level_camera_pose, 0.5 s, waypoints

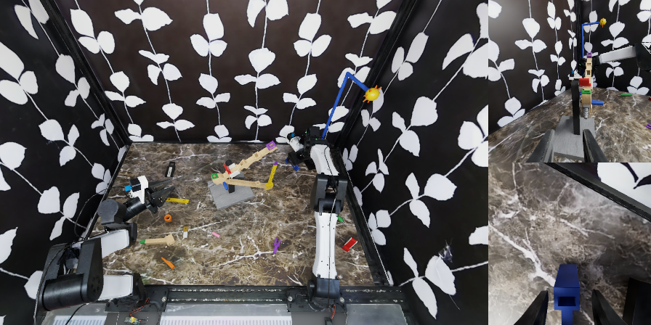R 253 843 724, -30 84 46, 85 2 52, 44. L -256 650 427, 81 -13 57, 58 6 -81, 28. Camera 892, 1 77 64, 100 -1 0
R563711431470584546585502552044 L436663357581487557558506419028

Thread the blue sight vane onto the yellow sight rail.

R562713433472584547586500552044 L436663357581487557558505419029
